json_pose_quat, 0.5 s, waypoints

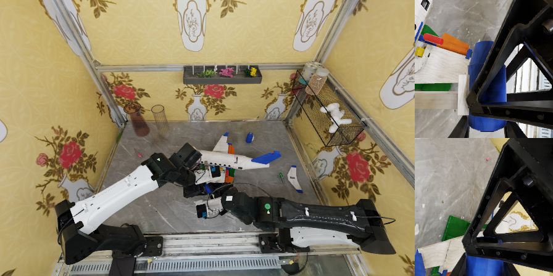R 156 -4 222, 66 58 -48, 55 7 83, 36. L 159 28 221, 1 -53 -85, -99 -12 6, 36. Camera -109 17 849, 64 -1 -77, -2 -100 0
{"right": {"position": [0.156, -0.004, 0.222], "rotation": [0.132, 0.476, 0.718, 0.490], "gripper": 0.036}, "left": {"position": [0.159, 0.028, 0.221], "rotation": [0.202, 0.724, -0.633, 0.185], "gripper": 0.036}}

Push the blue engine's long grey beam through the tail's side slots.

{"right": {"position": [0.157, -0.006, 0.219], "rotation": [0.139, 0.477, 0.721, 0.482], "gripper": 0.022}, "left": {"position": [0.159, 0.028, 0.220], "rotation": [0.208, 0.724, -0.632, 0.181], "gripper": 0.047}}
